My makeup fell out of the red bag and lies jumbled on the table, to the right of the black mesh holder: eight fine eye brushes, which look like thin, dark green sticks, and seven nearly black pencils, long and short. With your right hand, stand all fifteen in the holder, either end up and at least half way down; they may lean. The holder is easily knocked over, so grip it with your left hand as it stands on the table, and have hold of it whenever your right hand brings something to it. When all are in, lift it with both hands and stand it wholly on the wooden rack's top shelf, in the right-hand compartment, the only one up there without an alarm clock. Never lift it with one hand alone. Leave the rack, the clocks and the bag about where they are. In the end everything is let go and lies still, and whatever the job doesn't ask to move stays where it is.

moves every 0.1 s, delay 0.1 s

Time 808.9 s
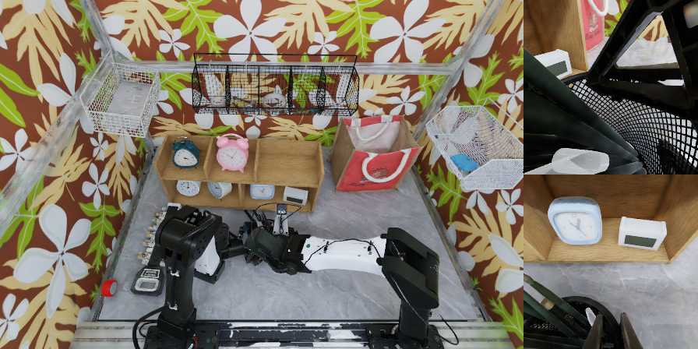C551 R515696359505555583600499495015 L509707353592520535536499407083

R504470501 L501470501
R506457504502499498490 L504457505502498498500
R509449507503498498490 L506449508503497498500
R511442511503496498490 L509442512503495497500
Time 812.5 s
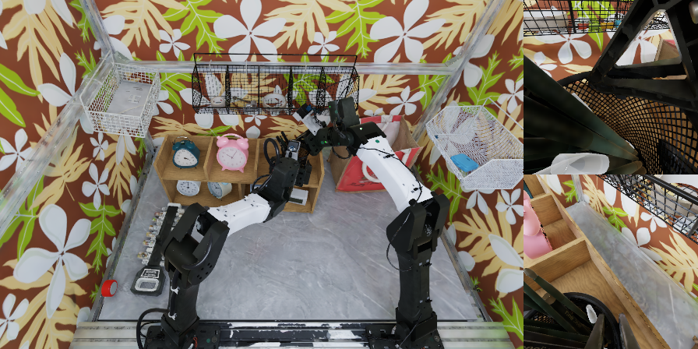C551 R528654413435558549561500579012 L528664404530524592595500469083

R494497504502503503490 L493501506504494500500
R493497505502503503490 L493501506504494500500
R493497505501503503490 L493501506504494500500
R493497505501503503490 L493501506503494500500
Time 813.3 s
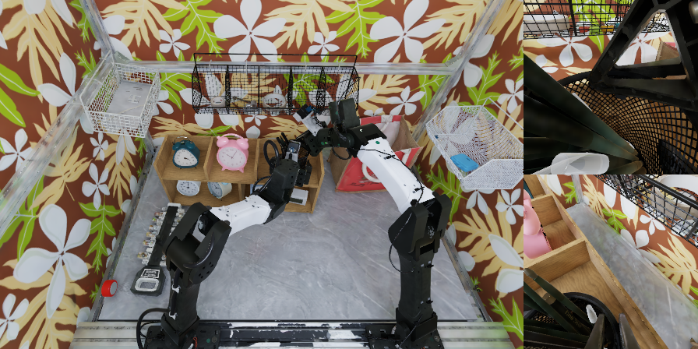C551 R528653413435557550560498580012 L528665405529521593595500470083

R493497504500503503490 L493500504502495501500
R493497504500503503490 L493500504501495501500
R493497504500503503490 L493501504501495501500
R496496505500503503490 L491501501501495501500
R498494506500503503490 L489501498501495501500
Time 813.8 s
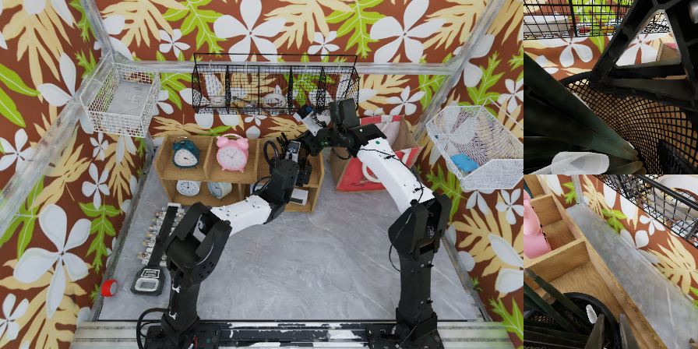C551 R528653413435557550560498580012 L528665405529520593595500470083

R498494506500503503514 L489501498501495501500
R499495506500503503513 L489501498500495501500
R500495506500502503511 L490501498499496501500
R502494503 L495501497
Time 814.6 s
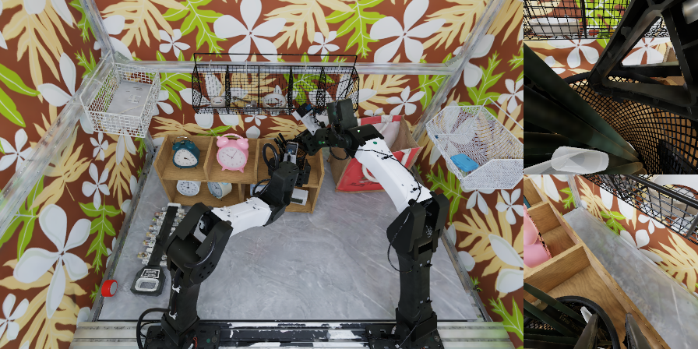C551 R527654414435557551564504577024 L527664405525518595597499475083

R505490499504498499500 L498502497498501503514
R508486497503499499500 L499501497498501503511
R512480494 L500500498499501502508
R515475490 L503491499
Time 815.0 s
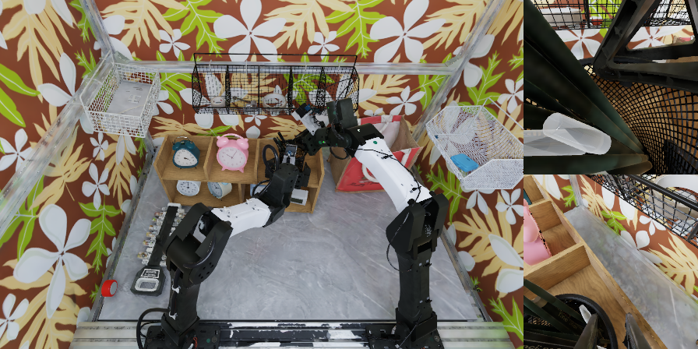C551 R527653414435557551562501578024 L525668404523522595597502477093

R517470486 L503487496503503498500
R518465482 L502487493503503498500
R524462474503499502500 L500488487502502498500
R530460469503499502500 L500488484502502498500
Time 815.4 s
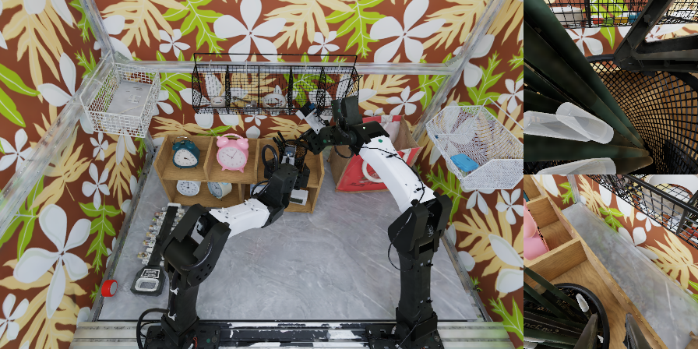C551 R531652413437559551563501578024 L524667403523522595597502476094

R534462463503499503500 L498486480502501498500
R534466461503498503500 L498485478503501498500
R524475466503497503500 L501487482502501498500
R520479469503496503500 L501488479
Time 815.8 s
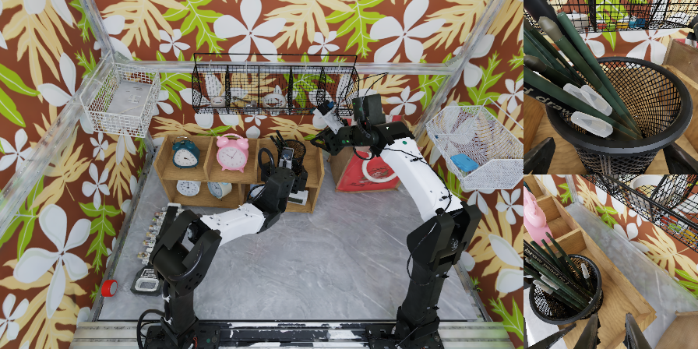C551 R543645406438558553565500576024 L522664397523521595597502476094

R517482471502496503500 L500487475
R512483476502496503500 L499489469
R506481481503497503500 L500488471
R499482484503497503500 L500491476
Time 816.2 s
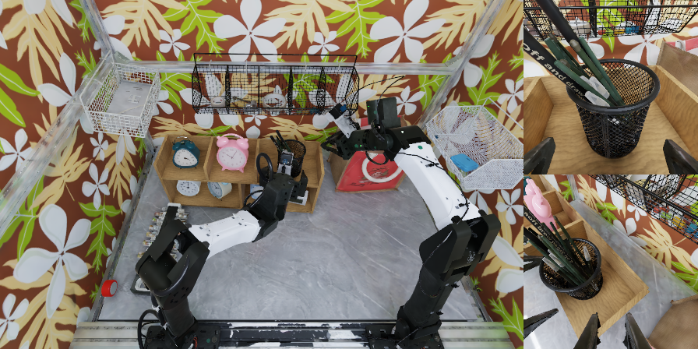C551 R549644401438558553565500576024 L521660389524520595597502475094

R498485485502497503500 L500496481
R498485487502497503500 L501500489
R498484487502497503500 L503500490
R498485488502497503500 L503499491
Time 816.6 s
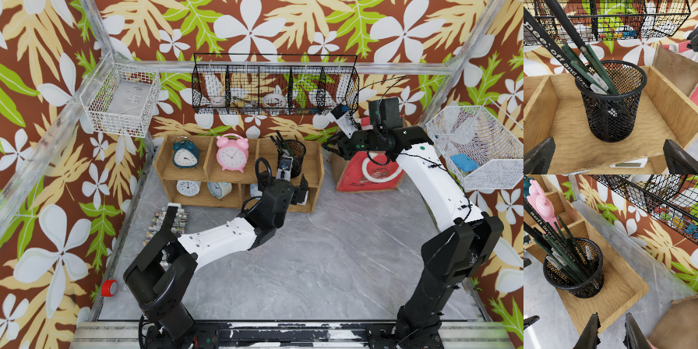C551 R549643400437558552564500577024 L519658384523520595597502476094

R498490492 L503499489
R499497496 L503497489
R500504500 L503497489
R500505501 L504497489
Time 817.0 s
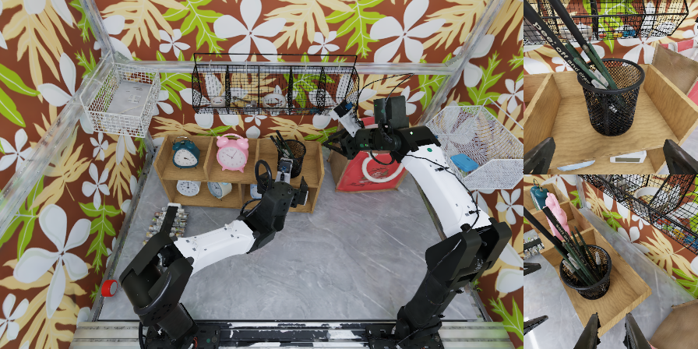C551 R548639397434555552562499578024 L519657381523520595597502476094

R501505502 L504499492
R501504502 L504499495
R500503502 L504501497
R501503502 L504501498
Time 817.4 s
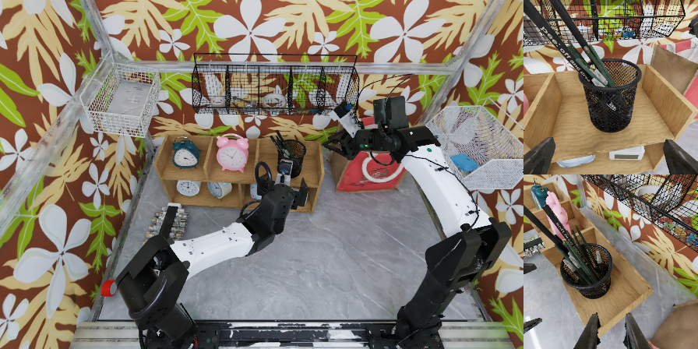C551 R548639397434555552562500579024 L519657379523520595597502476094

R500503502 L505500497
R501503502 L505500497
R501503502 L505500498
R500503502 L503500499
R500503502
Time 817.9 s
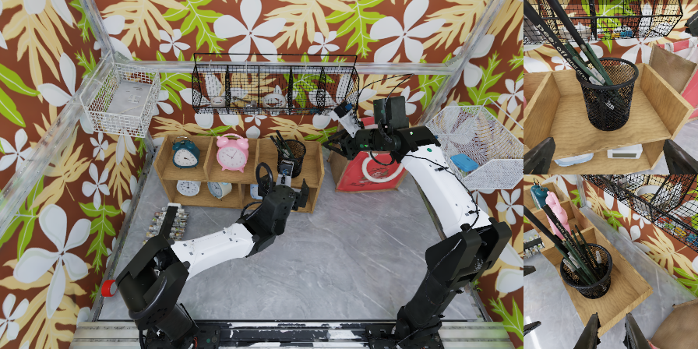C551 R548639397434555552562500578024 L520657378524520595597501476094

R500503502
R500503502
R500502501
hold
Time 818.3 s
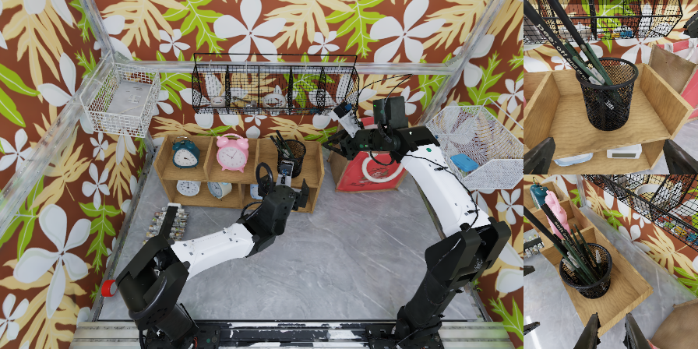C551 R548640397435555552562500578024 L520657378524520595597501476094

hold
hold
hold
hold
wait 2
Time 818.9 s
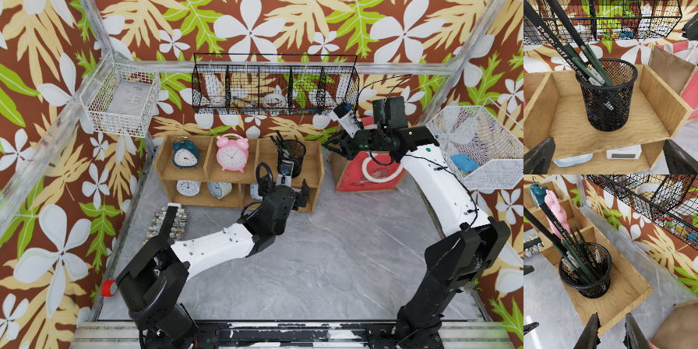C551 R548640397435555552562500578024 L520657378524519595597501476094

hold
hold
hold
hold
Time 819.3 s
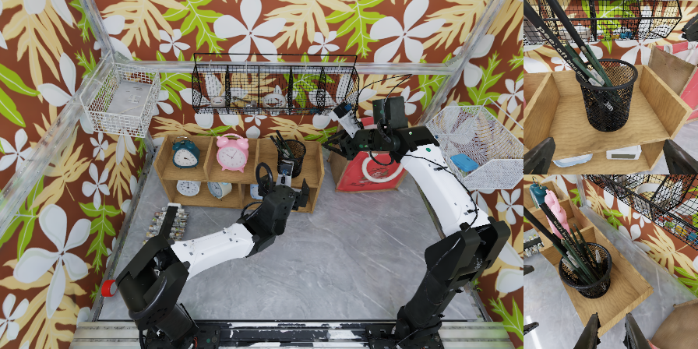C551 R548640397435555552562500578024 L520656378524519595597501476094

hold
hold
hold
hold
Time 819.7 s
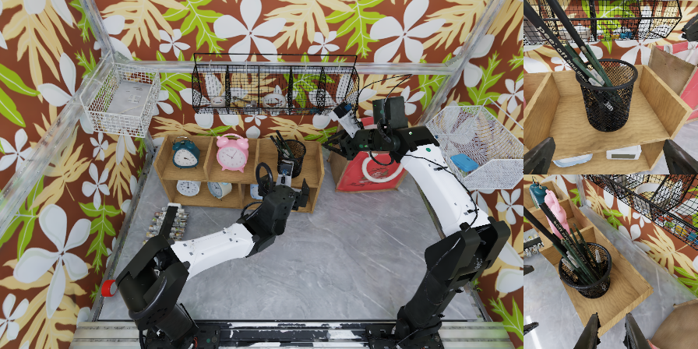C551 R548640397435555552562500578024 L520656378524519595597501476094

done
